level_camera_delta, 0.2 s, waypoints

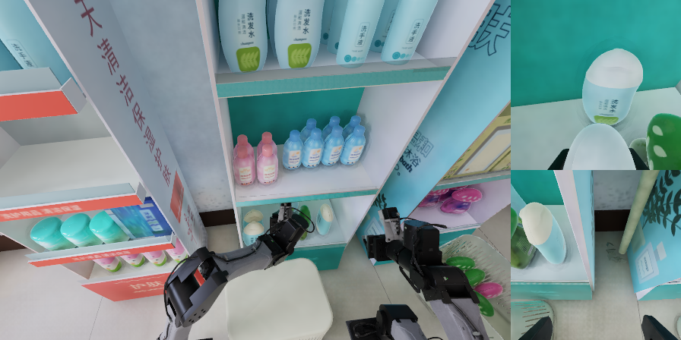R 359 682 334, -7 67 74, 100 0 9, 73. L 88 742 465, 11 40 91, 99 -5 -10, 42. Camera 884, -2 73 68, 100 3 0

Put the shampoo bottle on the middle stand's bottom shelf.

R500500500500500500501 L494523496497498507458
